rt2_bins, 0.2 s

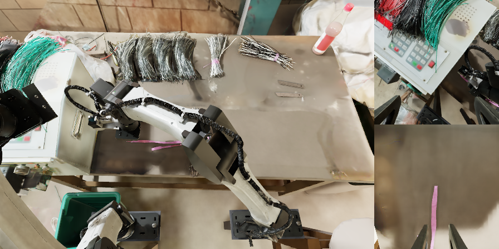R 281 211 63, 4 19 -98, 100 -2 4, 26. L 185 345 350, 45 32 -83, 58 -81 1, 94. Camera -4 25 715, 43 -1 -90, -1 -100 0

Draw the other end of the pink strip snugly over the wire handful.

0 129 129 128 129 129 126 183 128 128 128 128 128 128 0
